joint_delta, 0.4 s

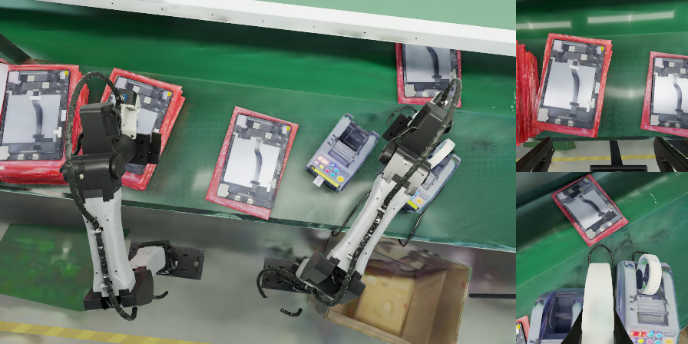R joints -26 93 99 -57 3 4, 377 -380 276, 55 -32 -77, -51 -86 -1, 20. L joints 12 77 99 -85 5 12, 272 231 306, 47 1 -88, -2 -100 -2, 93. Camera 74 -61 1219, 17 2 -99, 12 -99 0

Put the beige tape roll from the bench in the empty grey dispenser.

R602477496492584587480
